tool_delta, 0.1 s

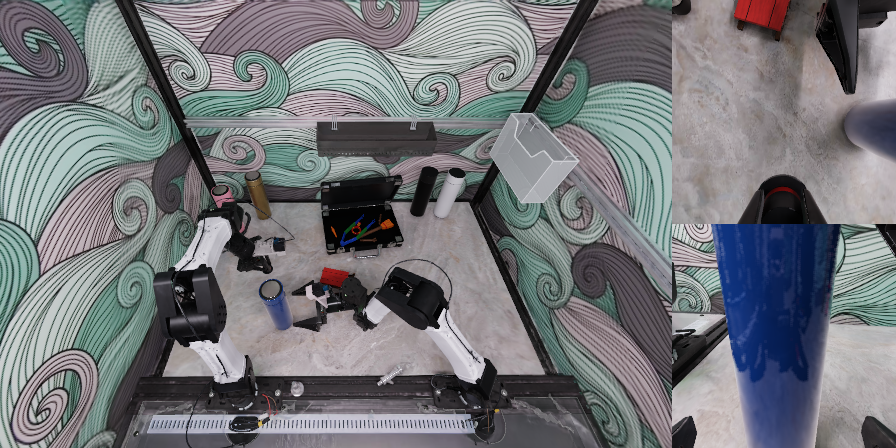R -124 796 344, -99 1 -15, -15 1 99, 98. L -218 722 448, 41 91 4, 6 1 -100, 22. Camera 876, 0 76 65, 100 1 0

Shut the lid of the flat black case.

R519500499501501499501 L522512465504498488494
